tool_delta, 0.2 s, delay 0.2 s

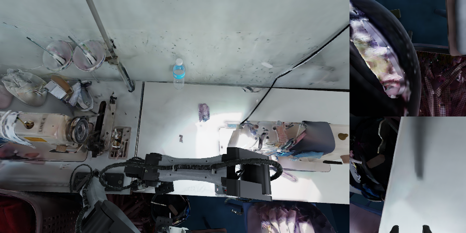R -30 745 20, 9 98 -19, -20 21 96, 22. L -40 898 -143, 1 99 14, -15 13 -98, 6. Camera 782, 1 93 38, 100 -1 0

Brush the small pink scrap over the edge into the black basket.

R466547482498503510500 L500500500500500500494
